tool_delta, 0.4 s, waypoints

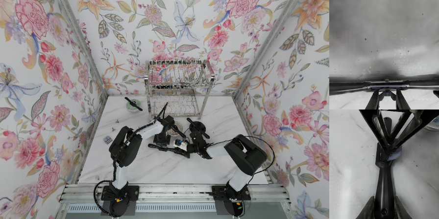R 83 874 355, -80 59 14, 17 -1 99, 26. L -3 856 377, 8 99 -9, 98 -9 -17, 24. Camera 887, 1 78 63, 100 -1 0

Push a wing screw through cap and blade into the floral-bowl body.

R500502500500500500526 L499499500500500500511
